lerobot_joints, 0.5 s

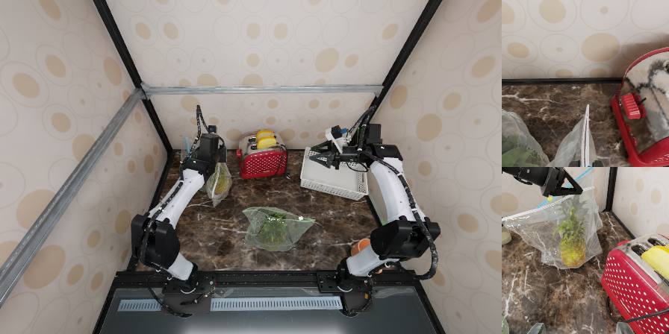R joints -3 92 99 -57 -66 -48, 366 -181 373, 31 90 -30, 95 -32 1, 44. L joints -16 91 82 -21 -13 -7, 471 205 295, 87 -2 -50, -3 -100 -1, 7. Camera -126 65 886, 64 -1 -77, -1 -100 0
{"right_j1.pos": -3.3, "right_j2.pos": 92.2, "right_j3.pos": 99.4, "right_j4.pos": -56.8, "right_j5.pos": -66.2, "right_j6.pos": -47.9, "right_grip.pos": 47, "left_j1.pos": -16.1, "left_j2.pos": 90.7, "left_j3.pos": 82.1, "left_j4.pos": -21.3, "left_j5.pos": -13.0, "left_j6.pos": -7.2, "left_grip.pos": 8}

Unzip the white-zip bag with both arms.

{"right_j1.pos": -3.3, "right_j2.pos": 92.2, "right_j3.pos": 99.4, "right_j4.pos": -56.8, "right_j5.pos": -66.2, "right_j6.pos": -47.9, "right_grip.pos": 48, "left_j1.pos": -17.1, "left_j2.pos": 82.2, "left_j3.pos": 79.3, "left_j4.pos": -26.4, "left_j5.pos": -1.2, "left_j6.pos": -0.5, "left_grip.pos": 0}
